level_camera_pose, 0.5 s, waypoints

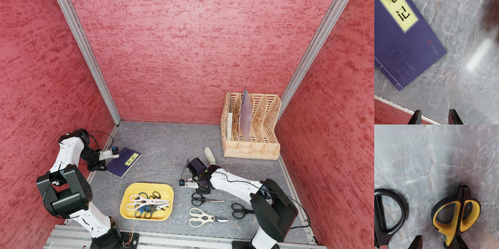R 72 818 341, -5 96 27, -1 -27 96, 30. L -427 733 400, 16 99 6, 45 -1 -89, 29. Camera 862, 0 72 69, 100 0 0
R518705335495596527499473596030 L393683350516599506545499411029

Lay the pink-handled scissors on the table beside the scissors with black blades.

R491687328478597508498492600056 L393683350515599506545499411030
